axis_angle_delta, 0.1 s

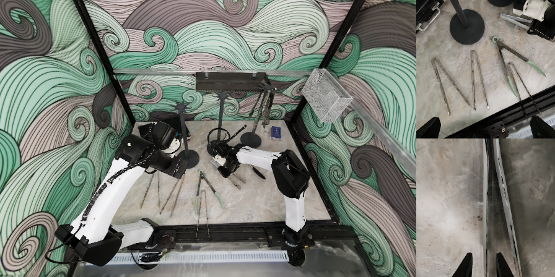R 311 -40 31, 13 10 -99, 63 -77 0, 25. L 199 199 298, 36 -16 -92, -41 -91 0, 94. Camera -147 74 865, 65 -2 -76, -2 -100 1

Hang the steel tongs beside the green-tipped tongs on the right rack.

right position: 0.0 -0.2 -0.4; rotation: 0.31 -0.68 -0.66 1.5; gripper: 2.7
left position: 0.0 0.0 0.0; rotation: 0.76 -0.15 0.64 0.1
